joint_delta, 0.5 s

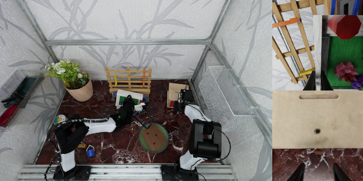R joints -8 93 57 -21 0 1, 397 -364 92, 54 -9 -84, -17 -99 0, 47. L joints -51 111 63 34 -49 89, 410 -15 187, 99 -4 -16, -15 19 -97, 7. Camera -111 -71 898, 63 1 -78, 0 -100 -1

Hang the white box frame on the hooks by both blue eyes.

R500500500500500500499 L507486526585485503493
